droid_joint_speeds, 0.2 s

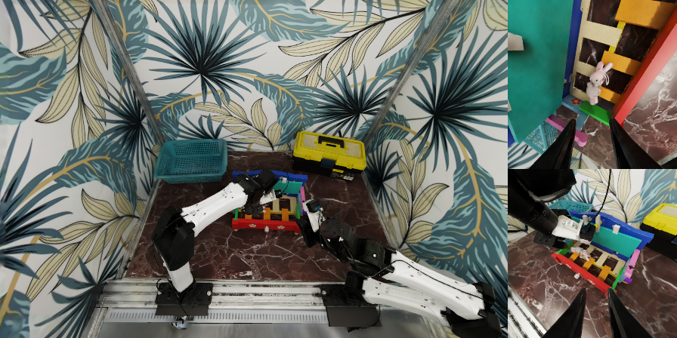R joints 61 44 42 -32 27 16, 196 -114 236, 75 43 -51, 50 -87 0, 32. L joints -45 100 86 -60 -16 33, 306 62 157, 38 1 -93, -90 -24 -37, 48. Camera -114 68 893, 63 -1 -78, 0 -100 2

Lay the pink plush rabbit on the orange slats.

[0.00, 0.00, 0.00, 0.00, 0.00, 0.00, 0.66, 0.24, -0.48, -0.35, 0.27, 0.48, -0.09, 0.49]
